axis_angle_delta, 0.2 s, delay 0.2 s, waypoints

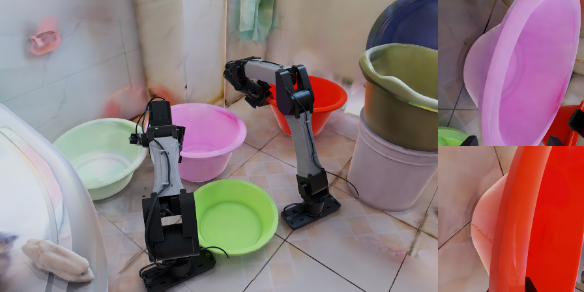R 423 -332 175, 9 -78 -62, -3 -62 78, 19. L 267 121 226, 62 -38 -68, 55 -41 73, 58. Camera -491 362 875, 68 -35 -64, -45 -89 0

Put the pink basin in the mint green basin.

right position: 0.1 -0.1 0.1; rotation: -0.94 -0.30 -0.12 0.8; gripper: 0.0
left position: -1.9 -0.6 -2.0; rotation: 0.35 0.81 -0.47 7.7; gripper: 5.8
